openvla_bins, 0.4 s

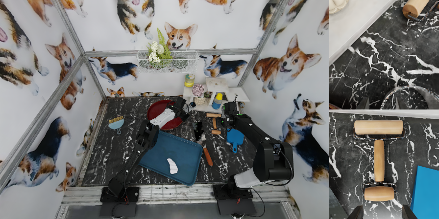R 371 94 897, 8 18 98, 99 9 -10, 45. L 183 50 1045, 62 21 75, 47 67 -57, 31. Camera 875, -2 -64 -77

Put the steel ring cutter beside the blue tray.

128 128 128 128 128 128 127 129 129 128 128 128 128 85
